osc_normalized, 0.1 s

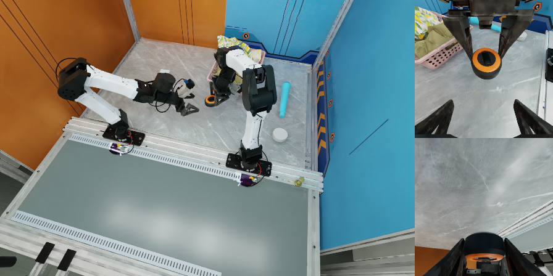R 231 -90 125, -18 28 -94, -86 -51 1, 58. L 187 -3 123, 41 -75 -52, -87 -50 2, 89. Camera -461 -240 888, 52 14 -84, 26 -97 0

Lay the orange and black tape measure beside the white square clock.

[0.000, -0.001, -0.004, -0.005, 0.004, 0.002, 0.63, 0.000, -0.002, -0.002, 0.010, -0.004, -0.008, -0.95]
